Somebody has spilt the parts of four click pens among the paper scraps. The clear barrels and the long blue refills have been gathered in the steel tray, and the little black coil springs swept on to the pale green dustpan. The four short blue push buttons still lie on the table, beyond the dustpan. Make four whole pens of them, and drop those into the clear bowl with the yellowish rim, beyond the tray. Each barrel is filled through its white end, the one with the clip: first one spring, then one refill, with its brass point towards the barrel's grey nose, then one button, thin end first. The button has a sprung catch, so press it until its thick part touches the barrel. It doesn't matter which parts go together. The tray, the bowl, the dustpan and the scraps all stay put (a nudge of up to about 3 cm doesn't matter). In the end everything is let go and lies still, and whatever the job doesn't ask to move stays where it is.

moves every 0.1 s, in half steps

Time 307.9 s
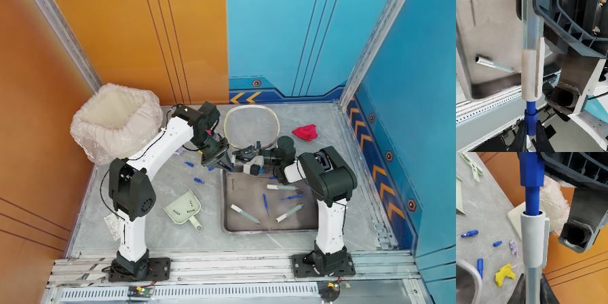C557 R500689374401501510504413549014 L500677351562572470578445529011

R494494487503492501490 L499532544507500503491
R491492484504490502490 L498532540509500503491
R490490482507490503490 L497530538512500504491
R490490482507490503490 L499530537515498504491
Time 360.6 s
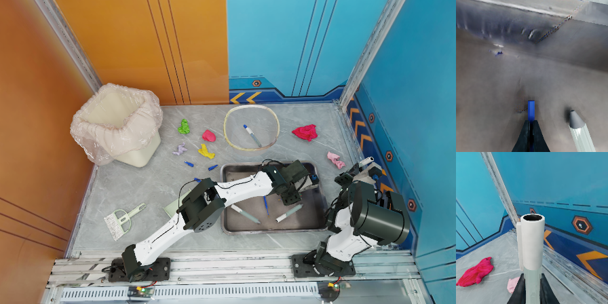C557 R614692363550505587582530451014 L561724346548587511524499403005

R500486500 L502420520506496488496
R500488500 L511396544513490474496
R500488500 L522390553518490466496
R474486518505490497490 L532376568525488456496
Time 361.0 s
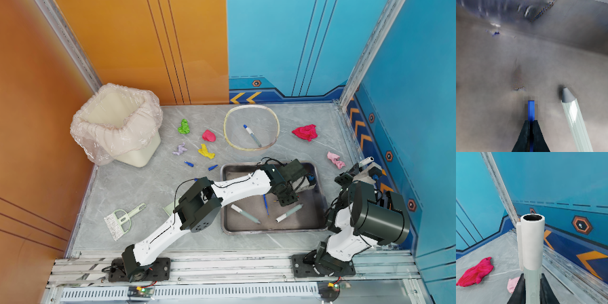C557 R614692363550505587582530451014 L557721345545589510525498403005

R448486534505482497490 L536370584531484450496
R425486547506474498490 L531370591531482447496
R447486536506482498490 L536382580530486452496
R477488523504492499490 L540392569527488457496
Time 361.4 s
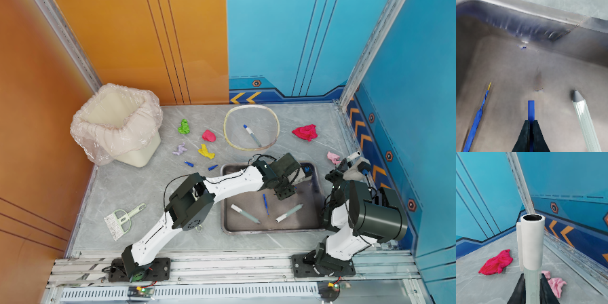C557 R604691368538504592588530462014 L556715350553584516530500405005

R470490523504490499490 L535386568530488455496
R445490533504482499490 L525380572530486452496
R423490541504474499490 L515366582534482447496
R446492530504482499490 L524364581534484450496
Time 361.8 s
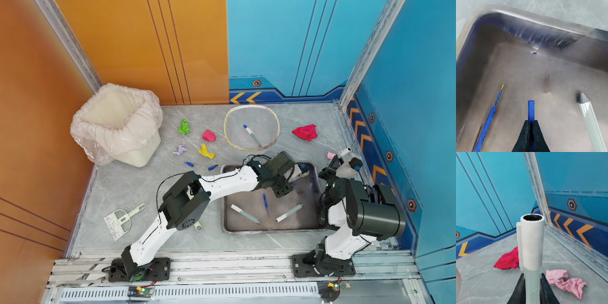C557 R596691372529504596591530471014 L554712354558579521534501406005

R475494517502492499490 L533374569530486455496
R492494510 L539388556527490462496
R466492518504490499490 L524386556529488458496
R438492526503480501490 L510374564531486454496
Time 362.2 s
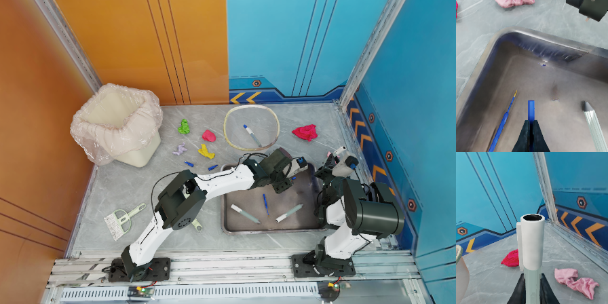C557 R591691374524504597592530476014 L554709356562574526537502407005

R415492532503474501490 L500358570535482449496
R444492524503482501490 L512354574535484449496
R473498516502492499490 L522364567533488456496
R492504510 L529380556529490461496
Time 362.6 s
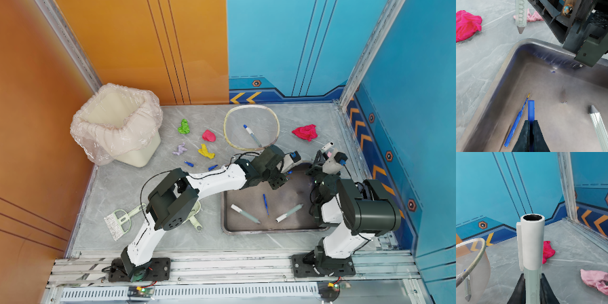C557 R582690377514503599594530485014 L552703360566567533541503409005

R465502512500490500490 L512380553530488460496
R436496517503482501490 L495368557533484453496
R413492521503474501490 L483350563537482448496
R439494518503482501490 L497348566535484449496
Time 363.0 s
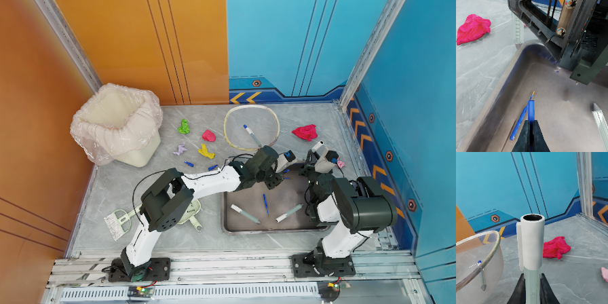C557 R573690378504503600595530495014 L547700361569563537545504411005

R472496512502492499490 L512356560534488455496
R490500507 L521374549530490460496
R463502506500490500490 L502376545532488458496
R435500508500480500490 L482366544536486453496
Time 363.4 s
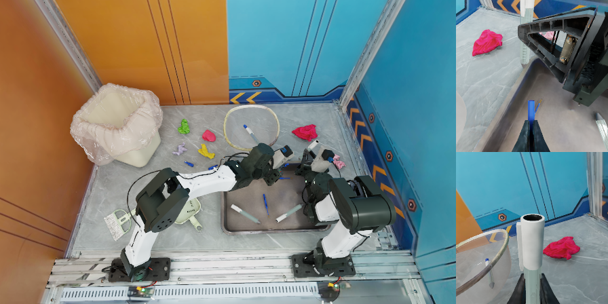C557 R568690379500502600595530499014 L546696363572556541547504412005

R441500509500482500490 L486364546534486455496
R467498508500490500490 L500358549533488456496
R457502508498488501490 L497348553535486452496
R458506507497488499490 L496364544534488457496
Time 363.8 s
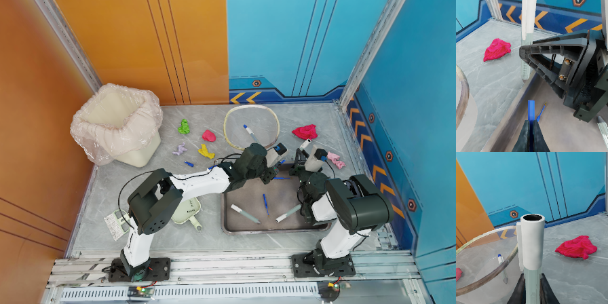C557 R561689379493501600595530507014 L543692365574550545550504414005

R435506504497482499490 L475358541536486453496
R425510501497480499490 L463346542538484450496
R440510500496484498490 L471354539536484453496
R467510505496492498490 L490358541534488457496
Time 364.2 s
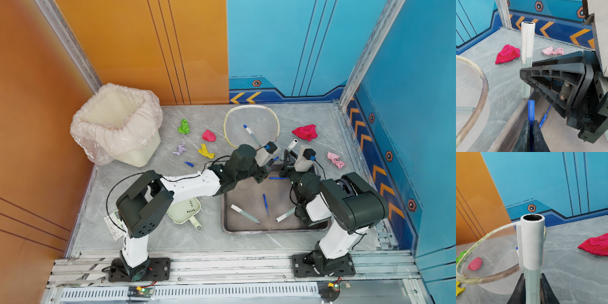C557 R551689378482501598594530517014 L537687366575542551554505416005

R462506504497490499490 L486354539536486453496
R465506505497490499490 L484370533534488457496
R440508498497484499490 L462360529536486453496
R456512499496488498490 L473360531535486456496
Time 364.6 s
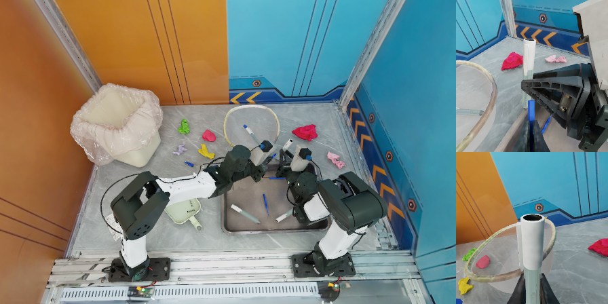C557 R545689378476500597593530522014 L534684366576536554556504418005

R439512493496482498490 L460350527539484451496
R460508498496490498490 L474356530537488455496
R439508493496484498490 L458354524538486452496
R452510497496486498490 L467360525535486456496
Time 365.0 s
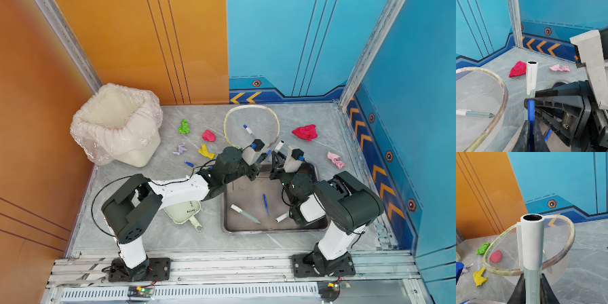C557 R538688376469500595590531530014 L529679367577527558560504420005

R439512489496482498490 L451356517538486452496
R428516484493480497490 L439346510541484447496
R439514486493482497490 L447356512538486452496
R434512485495482496490 L442348511541484450496
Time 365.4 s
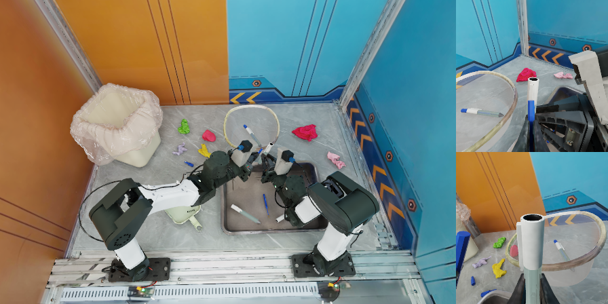C557 R528688373460499591587531539014 L522674366576518562563503422005

R459518494494490495490 L461358514539488454496
R468520495492492496490 L465372512535488459496
R455524487492488496490 L451372507537488458496
R435524477492482496490 L431368494539486454496
